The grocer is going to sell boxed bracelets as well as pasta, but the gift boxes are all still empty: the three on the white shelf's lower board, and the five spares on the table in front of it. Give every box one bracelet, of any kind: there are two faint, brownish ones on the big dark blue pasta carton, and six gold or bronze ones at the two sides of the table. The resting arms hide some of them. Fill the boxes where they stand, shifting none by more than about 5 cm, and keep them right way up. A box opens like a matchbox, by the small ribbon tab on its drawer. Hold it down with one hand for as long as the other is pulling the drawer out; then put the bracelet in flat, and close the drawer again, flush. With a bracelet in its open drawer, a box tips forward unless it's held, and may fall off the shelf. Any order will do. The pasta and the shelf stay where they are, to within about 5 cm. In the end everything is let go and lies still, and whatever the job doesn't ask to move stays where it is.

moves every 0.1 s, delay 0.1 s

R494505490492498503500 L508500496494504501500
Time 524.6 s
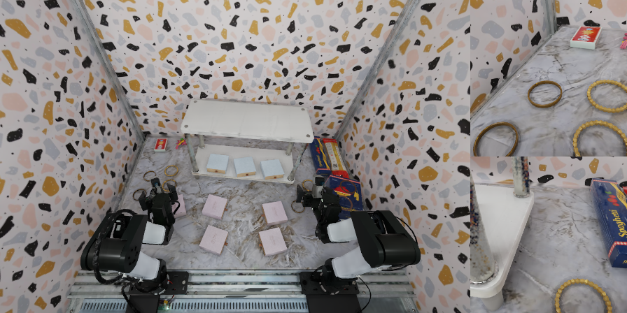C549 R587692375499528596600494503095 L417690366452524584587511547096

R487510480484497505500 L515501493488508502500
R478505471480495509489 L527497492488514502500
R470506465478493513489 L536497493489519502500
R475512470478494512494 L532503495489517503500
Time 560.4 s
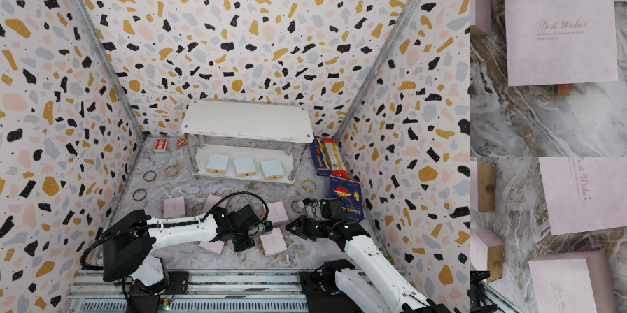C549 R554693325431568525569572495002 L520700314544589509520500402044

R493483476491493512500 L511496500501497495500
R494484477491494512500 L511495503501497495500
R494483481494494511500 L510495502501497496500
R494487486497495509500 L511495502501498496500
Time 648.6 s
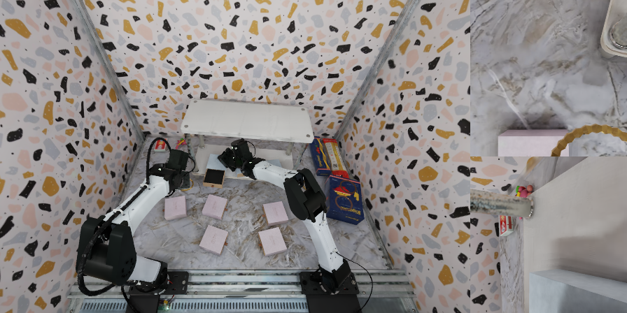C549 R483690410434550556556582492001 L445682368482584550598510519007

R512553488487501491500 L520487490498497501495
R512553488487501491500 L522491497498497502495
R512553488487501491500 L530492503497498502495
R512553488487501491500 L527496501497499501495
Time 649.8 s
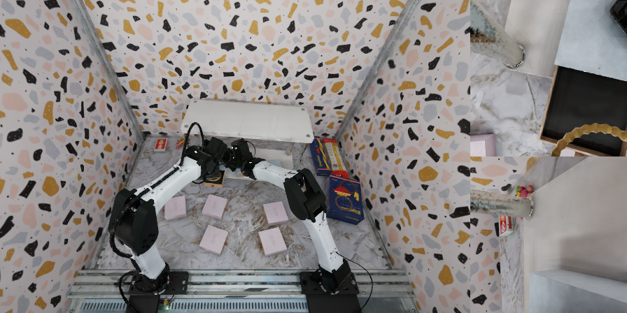C549 R483690410434550556556582492001 L472677377485585550599509514007

R512553488487501491500 L504507501498499502495
R512553488487501491500 L503505500
R512553488487501491500 L504502502
R512553488487501491500 L505502502
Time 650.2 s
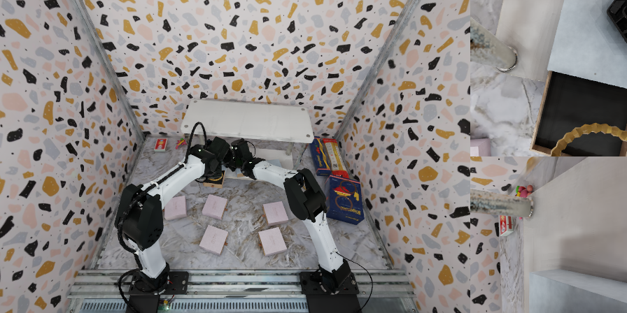C549 R483690410434550556556582492001 L473679379484586548599510513007

R512553488487501491500 L505502502
R512553488487501491500 L505502501
R512553488487501491500 L503501499
R512553488487501491500 L501500498
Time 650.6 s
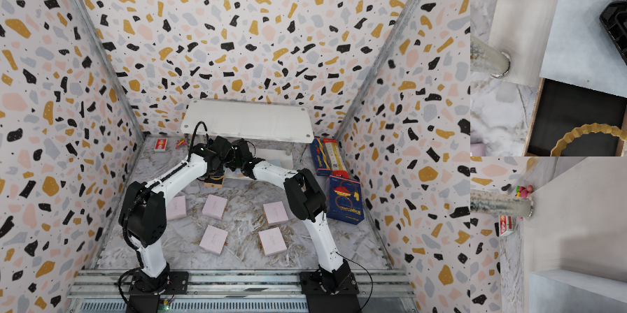C549 R483690410434550556556582492001 L475680381484586548599510513007

R512553488487501491500 L500500497
R512553488487501491500 L500500496
R512553488487501491500 L500499496
R512553488487501491500 L499500496
R512553488487501491500 L499500496
R512553488487501491500 L500500496
R512553488487501491500 L499500496
R512553488487501491500 L499500496
R512553488487501491500 L499500496
R512553488487501491500 L499500496
R512553488487501491500 L499500496
R512553488487501491500 L499500496
R512553488487501491500 L499500496
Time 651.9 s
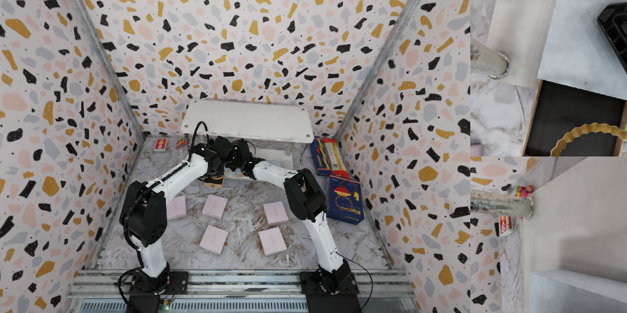C549 R483690410434550556556582492001 L475680381484586549599510513007

R512553488487501491500 L499500496
R512553488487501491500 L499500496
R512553488487501491500 L498500497
R512553488487501491500 L498500497
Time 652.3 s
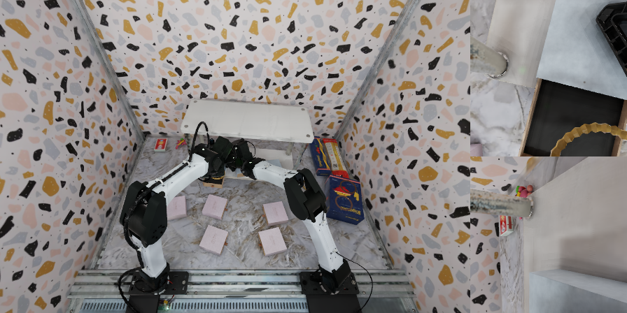C549 R483690410434550556556582492001 L475680381484586549598511514006

R512553488487501491500 L498500498
R512553488487501491500
R512553488487501491500
R512553488487501491500
R512553488487501491500 L495507507501501500495
R512553488487501491500 L491514515503501500495
R512553488487501491500 L489520517502501501495
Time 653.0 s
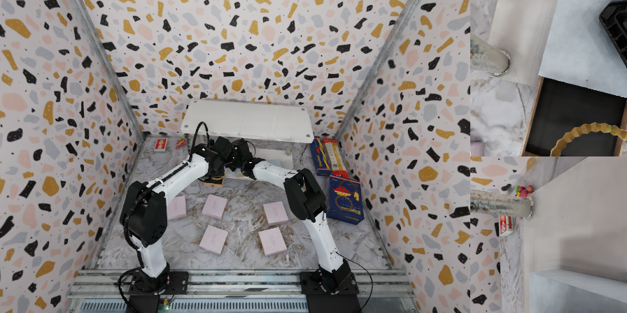C549 R483690410434550556556582492001 L475680381484586549598511514006

R512553488487501491500 L486525516
R512553488487501491500 L490524511
R512553488487501491500 L495522506
R512553488487501491500 L498518504500501501495
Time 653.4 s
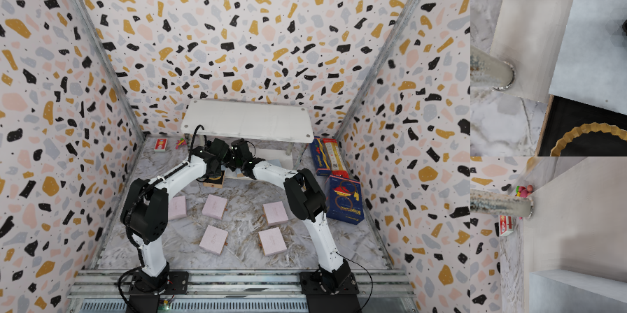C549 R483690410434550556556582492001 L471686384482585550598512515006

R512553488487501491500 L499517503
R512553488487501491505 L501516502
R512553488487501491500 L502515499498502501495
R512553488487501491500 L503511501
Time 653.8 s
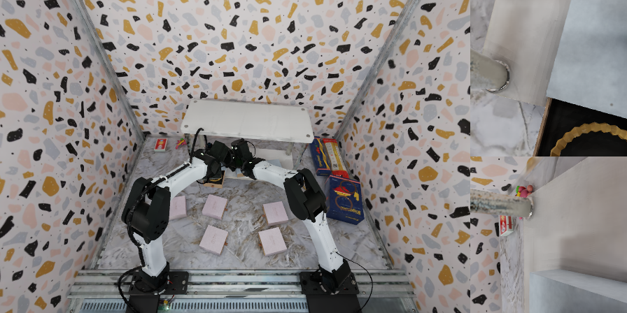C549 R483690410434550556556582492002 L472689385482585549598512515006

R512553488487501490500 L504509503
R512553488487501490500 L502507505502501498495
R512553488487501491500 L502505507506500496495
R512552488488501491500 L502503506508501494495
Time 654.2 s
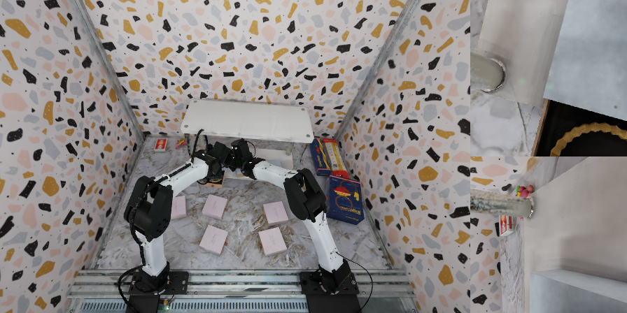C549 R483690410434550556556582492002 L472691385482585549598512515006

R512552488488501491500 L501502503509501493495
R512553488488501491500 L499502498507501494495
R512553488487501490500 L499503495506502494495
R512553488487501490500 L500502496504502495495
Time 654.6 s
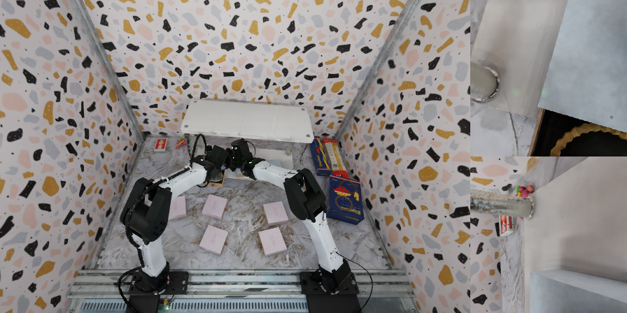C549 R483690410434550556556582492002 L472693386485581557598507516006

R512553488487501490500 L500502496502502496495
R512552488488501491500 L500501497500502497495
R512552488488501491500 L500501497500502498495
R512552488488501491500 L500500496
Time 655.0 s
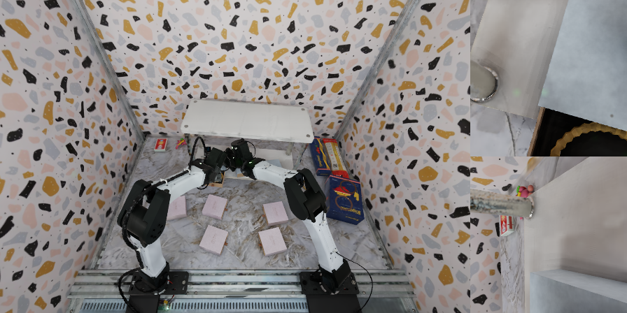C549 R483690410434550556556582492002 L472693386486580559599505516006

R512553488487501490500 L500501496
R512553488487501490500 L500500496
R512553488487501490500 L500500496
R512552488488501491500 L500500496
R512552488488501491500 L500500496
R512552488488501491500 L500500496
R512553488487501490500 L500500496
R512553488487501490500 L500500498
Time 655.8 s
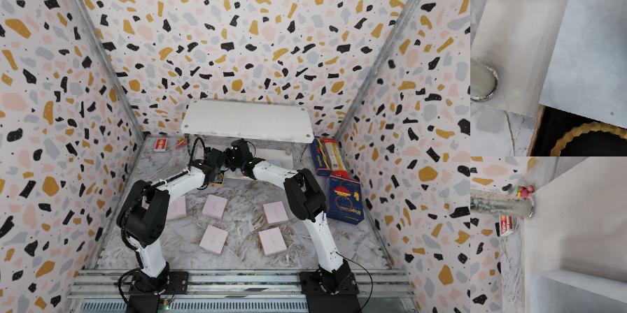C549 R483690410434550556556582492002 L472693386487580559599504516006

R512553488487502490500
R512552488488501491500
R512552488488501491500
R512552488488501491500 L499500500500500499514
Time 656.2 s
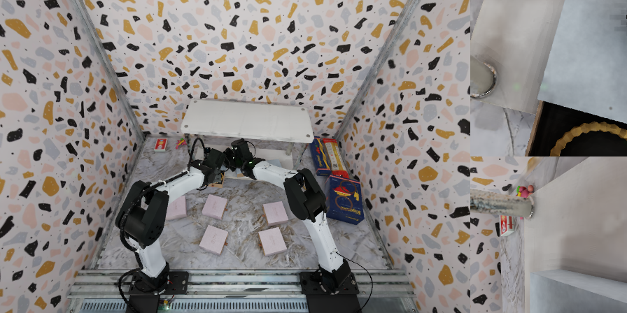C549 R483690410434550556556582492002 L472693385488580559599503515006

R512553488487501490500 L499500500500500499509
R512553488487501490500 L500492496499500500506
R512553488487501490500 L500482493499500501500
R512552488488501491500 L505471494508502500504
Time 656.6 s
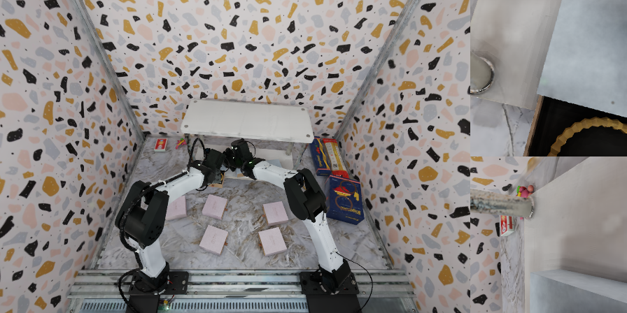C549 R483690410434550557556582492002 L472694384489581557599504514015

R511552489488501491500 L511461497518504497505
R512552489488502491500 L513467491525506496515
R512553488487501490500 L512477485528507497512
R512553488487501490500 L511485484530507497518
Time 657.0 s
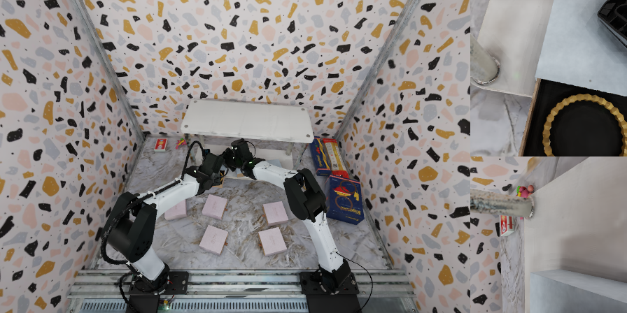C549 R483690410434550557556582492002 L474687379494574567600500509027

R512553488487501490500 L512484488533506495512
R512552489488502491500 L514483495535506493509
R512552489488501491500 L516483501536507492500
R512552488488501491500 L515485512536508492500
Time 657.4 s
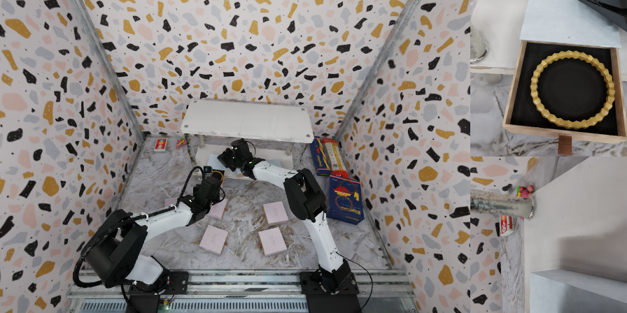C549 R483690410434550557556582492002 L476692369504555584600499496044

R512553488487502490500 L514486521537510492500
R512554488487501490500 L511495530525507496500
R512553488487501490500 L508499535515505499500
R512553488487501491500 L507489530511502498500
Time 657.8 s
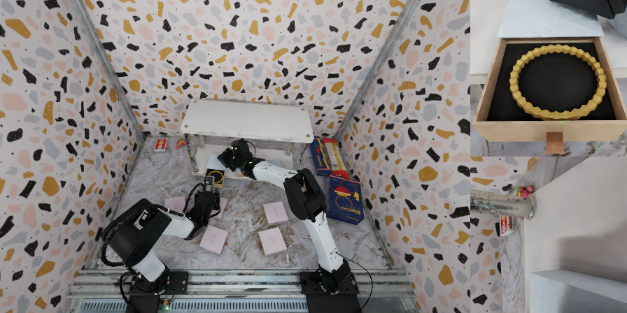C549 R483690410434550557556582492002 L477699373511540591599501488044

R512552489488501491500 L511484534509502497500
R511552489488501491500 L513484538507502497500
R512553488487501491500 L512487544506501497500
R512553488487501490500 L510491544504500497500
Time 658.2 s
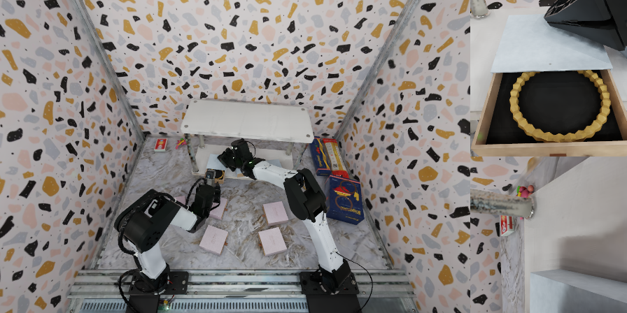C549 R483690410434550557556582493002 L478697381512535593599501487044

R512553488487501490500 L509494537503500498500
R512553488487502491500 L508497532
R512552489488502491500 L506499525
R512552489488501491500 L505501521
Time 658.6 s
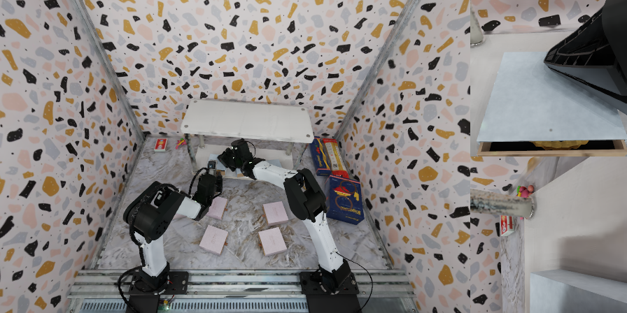C549 R483690410434550557556582493002 L480694393512532594599500487044

R512553488487502490500 L504502515
R512552487487501490500 L503502511
R507538489490501493500 L502502509
R504523493494500496500 L501502509
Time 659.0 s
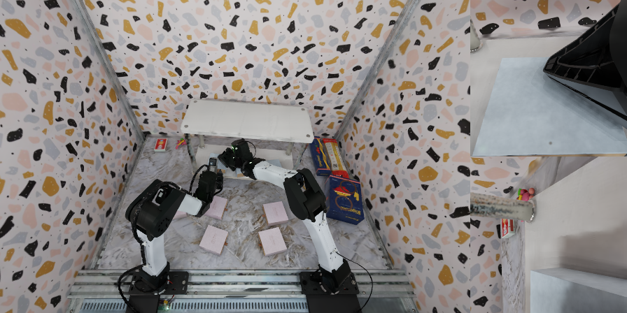C549 R483690411434549557556583493002 L481694395512533594599500487044

R503518493495500496500 L501502509
R505506492497501493500 L497499501498500499500
R506491490500501489500 L494496493495501499500
R507488491501502489500 L493494491495501498500
R512478482506503484500 L492486482491502492500
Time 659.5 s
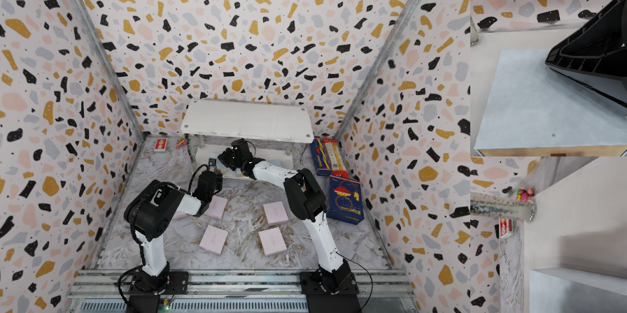C549 R484689410436551558558581493002 L480694393513536592599500486044

R516469475511503480500 L491485475486503486500
R522464468516503478506 L488484469482503481495
R525458467521503478506 L487484466480503478495
R532458473523502479511 L494492464478503477488
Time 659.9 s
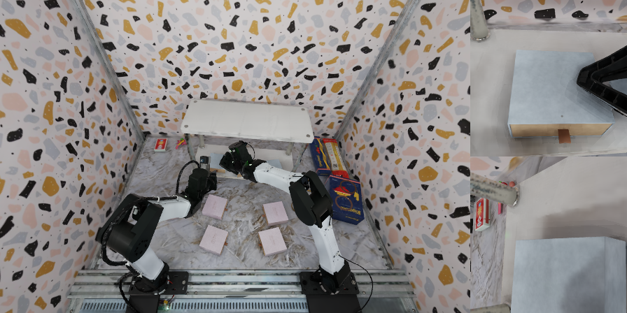C549 R489687399449560562575566499007 L475684385521542588597484484040

R537458480523502480509 L500501462477503477491
R529460491519503487505 L505509470481502483495
R530460494520503487509 L519509481481502482491
R532460493521502486509 L531505491482501481491
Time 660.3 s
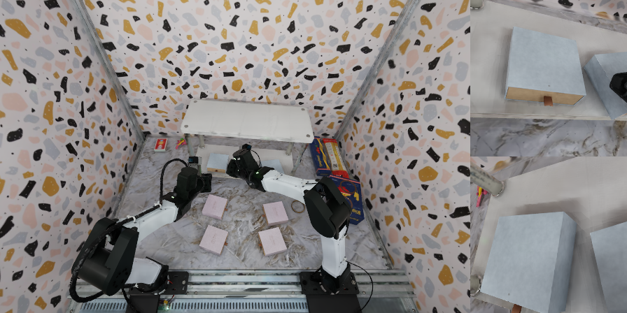C549 R500683393460559570587549507019 L475683376532551580592463486028

R526464493517501489505 L530500497486500484495
R527461492519501489509 L537494504488501482491
R530458491520502488509 L540494506486502481491
R526465491517502490505 L533496507489501484495
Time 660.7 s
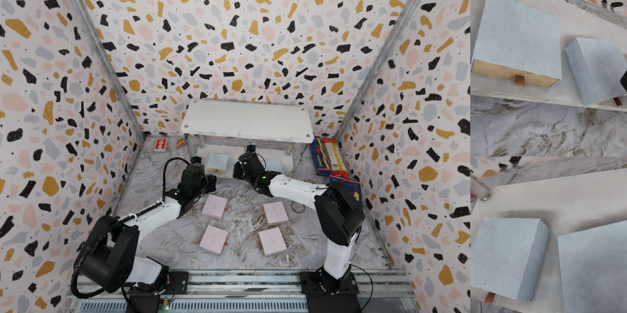C549 R510681389469557576593534513032 L484683375541555573584447492015

R525467488518502490510 L537494508488502483493
R525470483520502488509 L540493509487502481493
R520475485517502491505 L534494509490502485500
R513478483517502491500 L534494509490502485500
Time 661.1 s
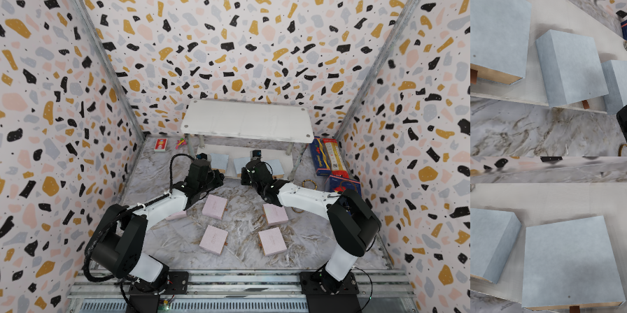C549 R518680384475553581597519517041 L492682377550555567576435496006

R507480484518503493500 L532495508490502485500
R507486479517503492500 L534494511490502485500
R505481488514503496500 L526495508492501489500
R504479498513503500500 L521496509495501491500
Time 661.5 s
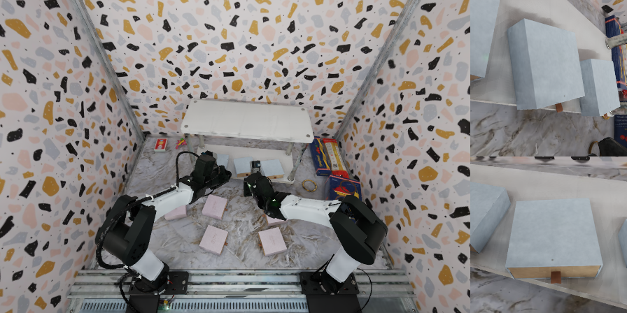C549 R520684377481549585598504520041 L500681379558554561568426501006

R502479503512503502500 L517497510496500493500
R501486501510502502500 L517498512496500494500
R499490500508502502500 L516498513497500494500
R498493500506501502500 L515497512498501495500
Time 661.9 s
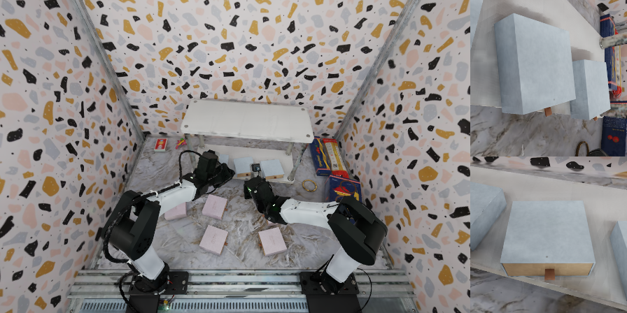C549 R521684376483544588598500519041 L504681382561554558563423505006

R498496501505501501500 L514498510498501495500
R499499500505501501500 L513498510499500496500
R499499499505501501500 L512497511499500496500
R499498499505501501500 L512497511499500496500
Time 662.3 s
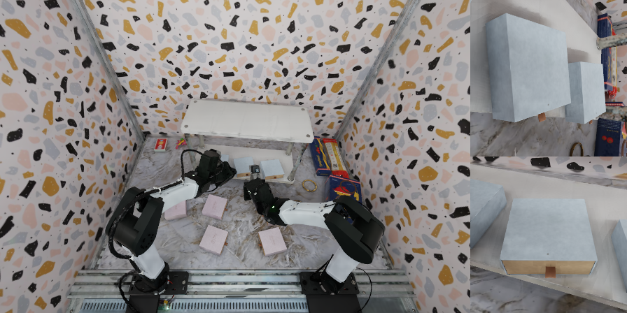C549 R521686376483544588598499520041 L505681383562553557561421507006

R498493500505501502500 L511497510500500496500
R498490501505502502500 L510497507500500497500
R498489501504502503500 L508498507
R499490501504502503500 L508497507
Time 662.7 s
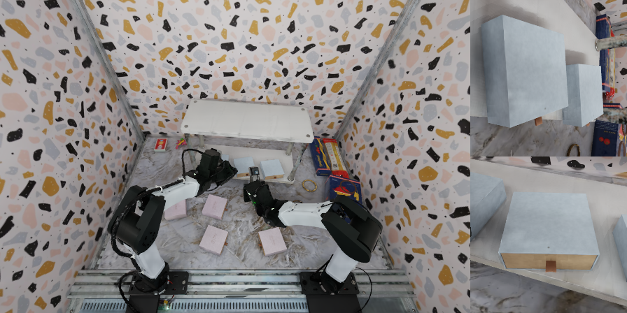C549 R521687375483543589598497520041 L506681384563553557560421507006

R499490502504502503500 L508497507
R499490502504502503500 L508497507
R499490502504502503500 L508497507
R499490502504502503500 L508497507
R499490502504502503500 L507498505
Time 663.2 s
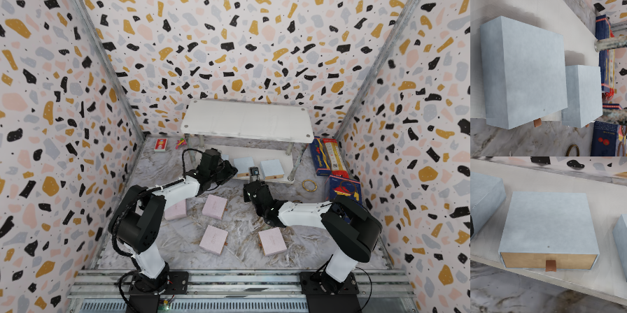C549 R521687375483543589598497520041 L506681385563553557560420508006

R499491501503501503500 L506498503
R499493500502501502500 L504497501
R499495500 L503497502
R499496500 L502497502
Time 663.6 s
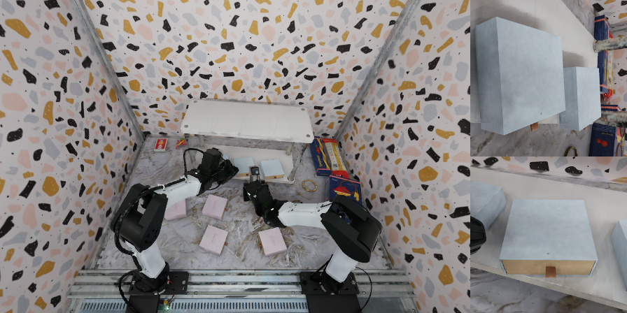C549 R521686376484541590598498519041 L507681385563553557559420508006

R499496500 L502497502
R499496500 L502498502
R499496500 L502498502
R499496500 L502498502
R499496500 L502498501
R500496501 L502498501
R500496501 L502498501
R500496501 L502498501
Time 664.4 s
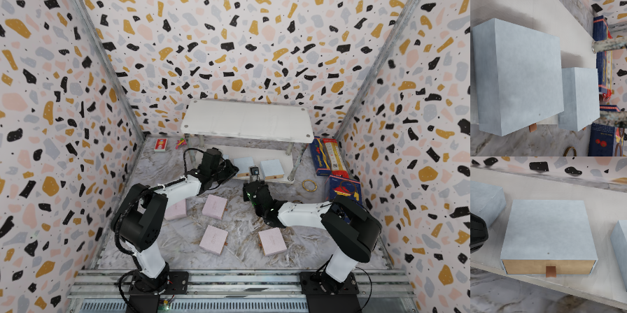C549 R521686376484541590598498519041 L507681385564552557559420507006

R500496501 L502498501
R500496501 L502498501
R500496501
R500496501
R500497500
R500497501
R500497501
